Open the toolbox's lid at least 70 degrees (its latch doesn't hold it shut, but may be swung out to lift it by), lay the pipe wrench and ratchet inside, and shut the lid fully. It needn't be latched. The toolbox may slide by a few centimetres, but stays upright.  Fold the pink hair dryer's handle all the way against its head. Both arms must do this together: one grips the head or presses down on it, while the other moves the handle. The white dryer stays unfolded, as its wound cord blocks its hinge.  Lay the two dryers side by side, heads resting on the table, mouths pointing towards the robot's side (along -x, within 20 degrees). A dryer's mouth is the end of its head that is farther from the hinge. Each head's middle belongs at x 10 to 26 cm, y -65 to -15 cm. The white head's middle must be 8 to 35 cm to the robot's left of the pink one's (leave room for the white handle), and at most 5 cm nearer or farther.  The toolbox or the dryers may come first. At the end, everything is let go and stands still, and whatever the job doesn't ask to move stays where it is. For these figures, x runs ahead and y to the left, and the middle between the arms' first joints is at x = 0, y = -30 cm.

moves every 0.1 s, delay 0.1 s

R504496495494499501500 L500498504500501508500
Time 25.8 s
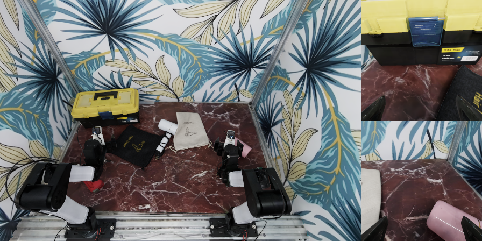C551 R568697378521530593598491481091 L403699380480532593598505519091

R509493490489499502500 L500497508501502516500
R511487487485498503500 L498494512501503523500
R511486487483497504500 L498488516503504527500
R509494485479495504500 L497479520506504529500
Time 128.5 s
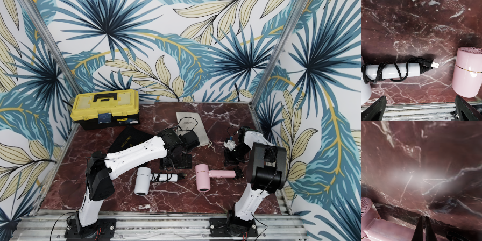C551 R564718350468594489594533503000 L504692336510599506599490504089

L556501516495503479500
L557504516496503480500
L547501513497503483500
L540501510498503486500
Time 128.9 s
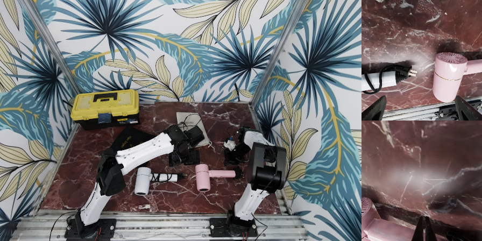C551 R564718350468594489594533503000 L515696340519598501598481505089

L535500510500503488500
L534501510501502489500
L530503508501502490500
L528501506501502490500
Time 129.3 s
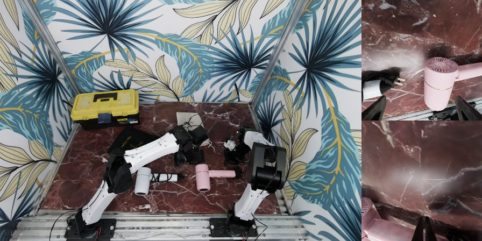C551 R564718350468594489594533503000 L520700342522598500598479505089

L527498506501502490500
L527496507501502490500
L527496506501502490500
L525497505500502491500
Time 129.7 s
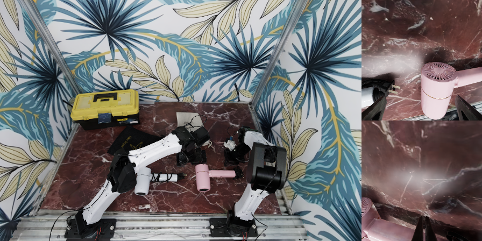C551 R564718350468594489594533503000 L522702343522597500597478505089

L524498503500502491500
L522496502500502491500
L519494501500502492500
L519492501500502491500
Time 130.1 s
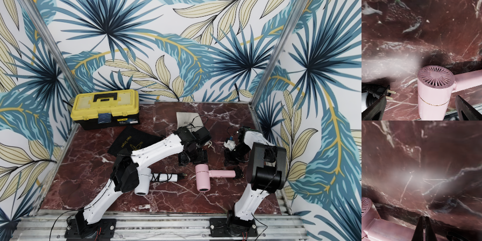C551 R564718350468594489594533503000 L524703344523597500597477505089

L519492501500502491500
L518493500500502492500
L518493500500502492500
L518492500500502492500
L517492500500502492500
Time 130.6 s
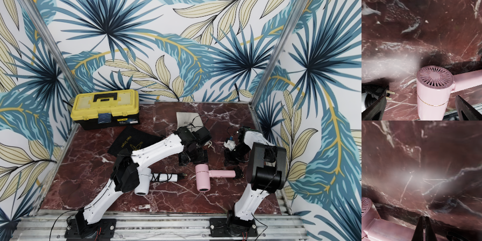C551 R564718350468594489594533503000 L524703344523597500597477505089

L517492500500502492500
L517492500500502492500
L517493500500502492500
L517493500500502492500
L517493500500502492500
L517493500500502492500
L526502499500503491500
L534512499501504490500
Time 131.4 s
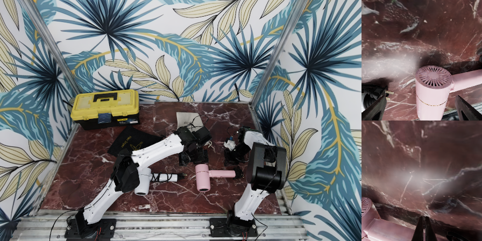C551 R564718350468594489594533503000 L526703344525597500597475505089

L534520498501504491500
L530524498501503493500
L524521500501502494500
L519520502501501495500
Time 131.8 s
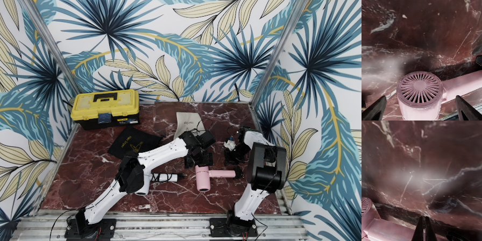C551 R564718350468594489594533503000 L533711343530596500596470502089

L513513502500501496500
L509508501500501497500
L507504499500501498460
L506502499500501498460
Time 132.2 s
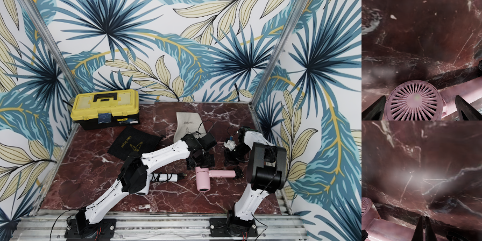C551 R564718350468594489594533503000 L535714344530595500595470502072

L507501499500501497460
L506500500500501497460
L506500501501501497460
L506500500501501497460
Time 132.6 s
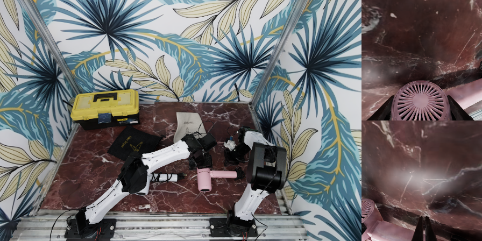C551 R564718350468594489594533503000 L535714344530595499595470502066

R501500492 L506500501
R501500485 L506500501
R501500479500501500500 L506500501
R503500479 L506500501
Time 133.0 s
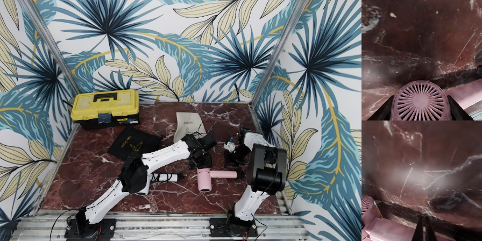C551 R564718345467594488594533502000 L535714344531595499595469502066

R505500478503501500500 L506500501
R506501475505500500500 L506500501
R502501466504500500500 L505500502
R498502462504500501500 L504500504
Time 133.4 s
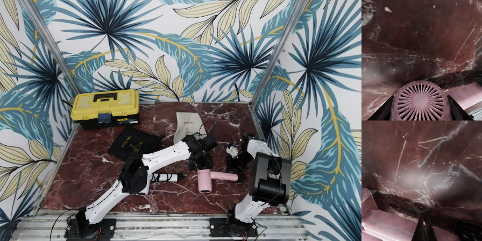C551 R566717339468595496595532500000 L536714342531595499595469500066

R490502460503499501500 L504500505
R485503459502499502500 L503500505
R479503463501499503500 L503500506
R475503466501500503500 L503500506
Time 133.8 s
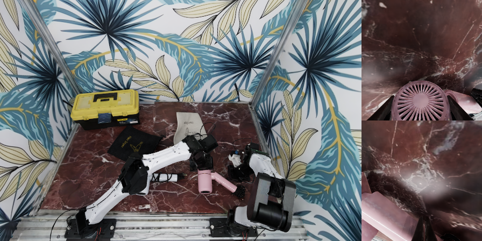C551 R565717328470595504595530502000 L536714342531595498595469499066

R471503472500500504500 L503500506
R469502476500501504500 L503500506
R470502481500502505500 L503500506
R471502485500503505500 L503500506
